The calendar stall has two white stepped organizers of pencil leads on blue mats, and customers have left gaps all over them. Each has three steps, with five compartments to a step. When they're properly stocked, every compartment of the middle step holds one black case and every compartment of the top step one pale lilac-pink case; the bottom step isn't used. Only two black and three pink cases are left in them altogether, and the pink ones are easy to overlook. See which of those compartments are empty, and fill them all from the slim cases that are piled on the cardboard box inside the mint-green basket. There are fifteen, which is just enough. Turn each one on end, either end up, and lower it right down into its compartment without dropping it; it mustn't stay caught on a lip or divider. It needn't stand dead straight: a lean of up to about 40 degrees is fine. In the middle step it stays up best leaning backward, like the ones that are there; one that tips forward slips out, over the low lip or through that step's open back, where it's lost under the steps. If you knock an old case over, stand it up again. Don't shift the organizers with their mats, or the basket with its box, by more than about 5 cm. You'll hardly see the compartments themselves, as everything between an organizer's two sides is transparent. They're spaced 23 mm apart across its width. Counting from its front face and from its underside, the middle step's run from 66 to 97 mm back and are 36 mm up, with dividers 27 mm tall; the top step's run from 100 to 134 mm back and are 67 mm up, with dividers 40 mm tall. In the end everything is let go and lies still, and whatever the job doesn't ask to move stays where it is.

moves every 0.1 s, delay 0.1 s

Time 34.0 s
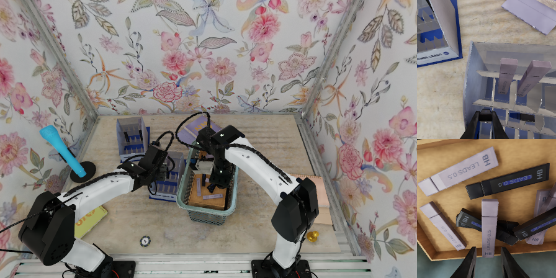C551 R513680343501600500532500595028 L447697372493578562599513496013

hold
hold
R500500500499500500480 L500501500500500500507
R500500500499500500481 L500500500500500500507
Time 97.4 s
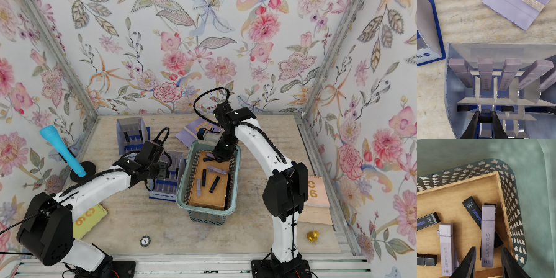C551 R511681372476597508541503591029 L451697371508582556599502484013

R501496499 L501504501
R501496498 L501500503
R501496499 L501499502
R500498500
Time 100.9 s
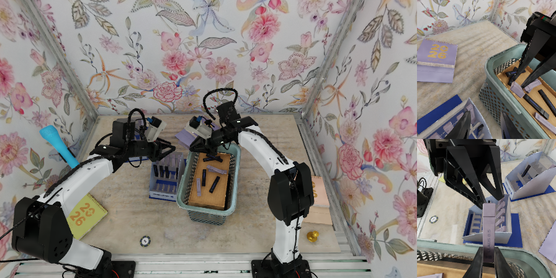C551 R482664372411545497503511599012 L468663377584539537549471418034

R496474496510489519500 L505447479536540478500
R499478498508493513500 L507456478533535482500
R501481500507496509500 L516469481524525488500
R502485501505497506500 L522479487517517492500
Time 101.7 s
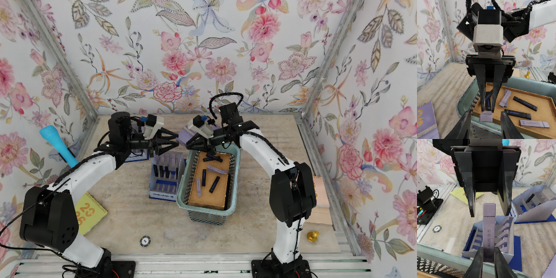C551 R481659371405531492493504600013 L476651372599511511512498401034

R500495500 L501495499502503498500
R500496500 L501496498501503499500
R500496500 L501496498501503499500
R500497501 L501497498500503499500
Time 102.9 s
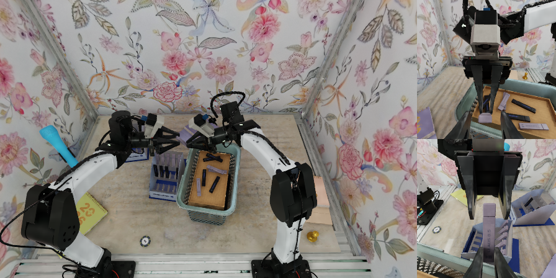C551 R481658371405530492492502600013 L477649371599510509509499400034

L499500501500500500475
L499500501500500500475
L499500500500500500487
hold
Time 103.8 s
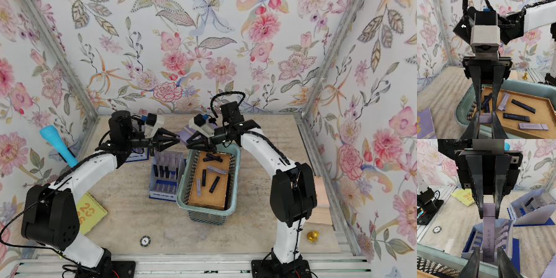C551 R481658371405530492492502600033 L477649371599510508509499400012

hold
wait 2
R504500501
R509498501
R514499501498502497500 L495500501
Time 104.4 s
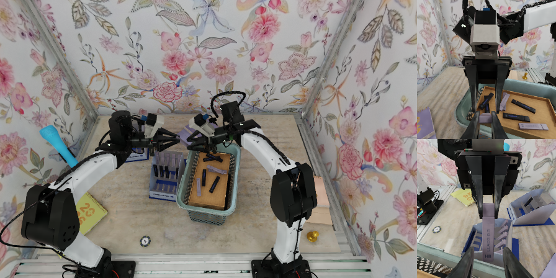C551 R482657372405530493493502600034 L477649371599510508509499400012

R516500500496503494500 L490500501
R512508496493506486490 L482500515497493502500
R508516494491509480490 L474499530494487504500
R506525491488511474495 L470501557488475508500
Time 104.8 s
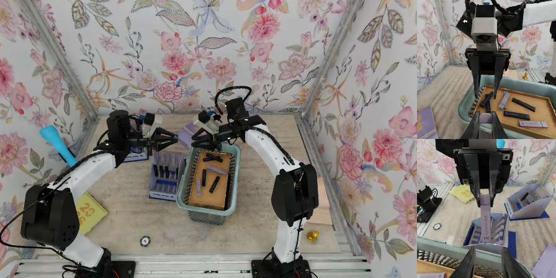C551 R487656373408538497499505600025 L473648374599510512512497401013

R507530489487513471500 L469507578482466512500
R509530485487514468500 L463517588477459514500
R514531484487515467500 L455527589473454515500
R521528483489515466500 L443534581472451516500
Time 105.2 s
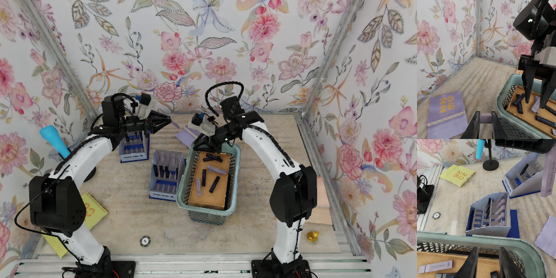C551 R488662370421561502513513598024 L464647399589523540544488411013

R525526483490515466500 L435536574472450517500
R530522481492515466500 L426536563473450517500
R533520480493515465500 L420536554475449518500
R538516478494514465500 L413538540475449519500
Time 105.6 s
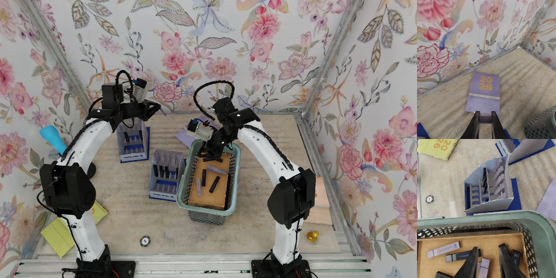C551 R494667366444583506529513595024 L447654422558546567580481443013

R541511478496513465500 L409538530476449519500
R542509479497512466500 L408538517478452520500
R542508479497511466500 L409537508479454520500
R534514483496508471500 L425540499479463517500
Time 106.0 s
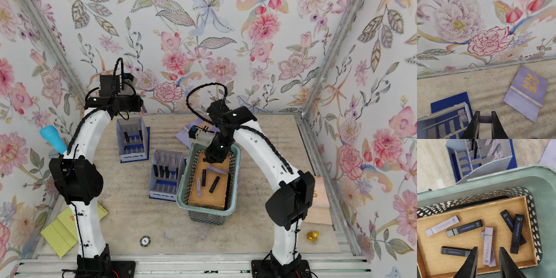C551 R504669361472596509541503591024 L424661433517565574599490486013

R527521487494506476500 L442542495480471514500
R518526491493504482500 L462539492483482509500
R511527494492503487500 L476535491485488506500
R506524495493501490500 L483522491490493504500
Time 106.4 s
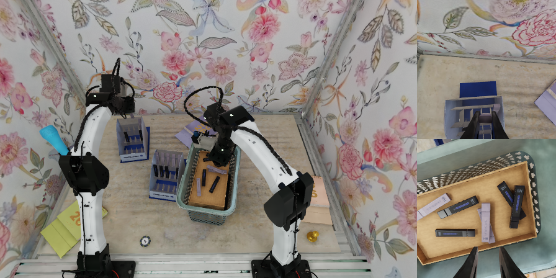C551 R510670359487599509545498589024 L413672434497576565600499507013

R504521494493501492500 L487510493494494504500
R503517494494500494500 L488504493496495503500
R503516493495500494500 L488502495498496503500
R502516494495500494500 L489504496498496503500
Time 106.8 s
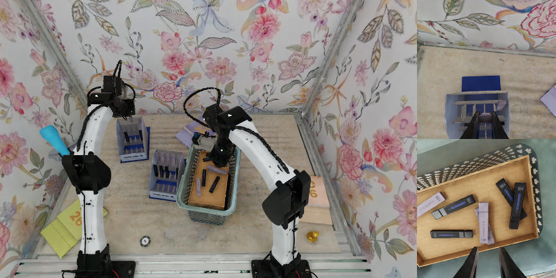C551 R510672359489599508546498589024 L412673433495578562600499508013

R502516494495500495500 L489505496498496503500
R501513495496500496500 L491503497498497503500
R502509497497500497500 L493501497499497502500
R501503499 L496500498
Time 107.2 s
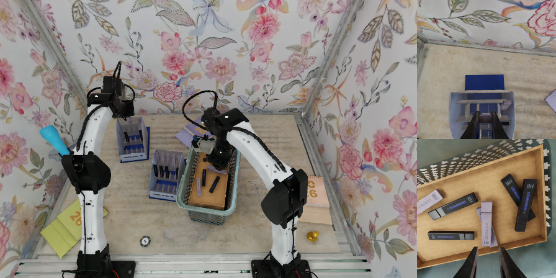C551 R511675358493600504545500589024 L410675432492579561599502511013

hold
hold
L501498500
L501497500
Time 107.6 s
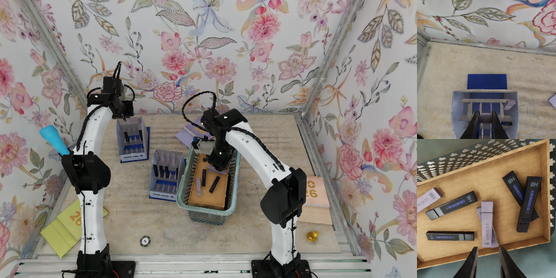C551 R511676358494600503546500589024 L409675432490579560599503512013

L501497500
L501497500
L501497500
L501498500
L501498500
L501498500
R499500501 L501499500
R499502500 L501501500
R499507501 L501506499
R498511501500499500500 L501506499
R499514501 L501503501503501499500
R499514501 L501499504506501499500
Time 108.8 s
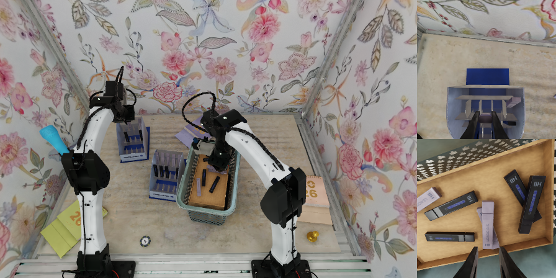C551 R511678357495600502545501589024 L409682430490582556599504512013

R499511501 L501498506506501499500
R500509500 L501501505506501499500
R500505499 L500503507506501499500
R501503498 L499506506506501499500
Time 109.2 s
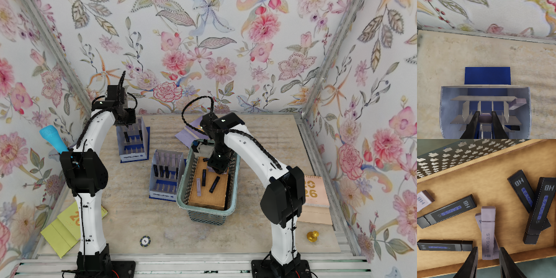C551 R511682358495600501545501589024 L409687430490582556599504512013

L499504506506501499500
R501497499 L499501506506501499500
R501496499 L500497505505501499500
R501496498 L501499505504501500500
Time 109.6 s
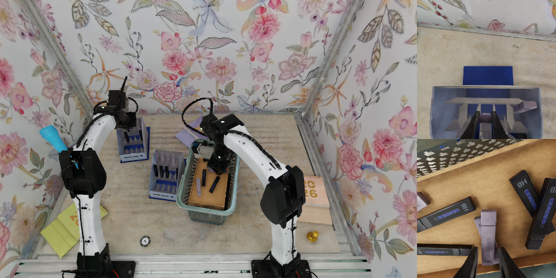C551 R511682358495600501545501589024 L409690430490581558599503512013

R501496498 L500499504503501500500
R501497499 L501499502
R500497500
R500498500
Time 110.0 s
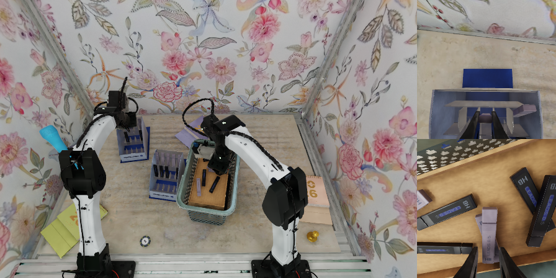C551 R511682357495600502545501589024 L409690431490579560599503513013

hold
hold
R500499500500500500484 L501499500501501499514
R500499500499500500484 L501499500500501499509
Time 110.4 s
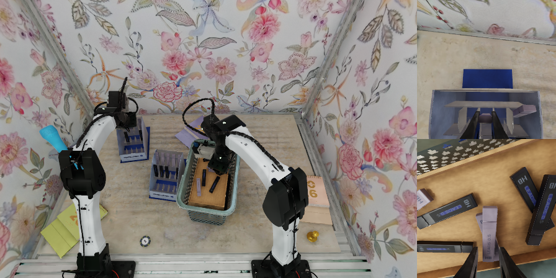C551 R511682357494600502545500589017 L409690431490579560599503513017

R500500500499500500492
L500496501
L499496501
L499496501
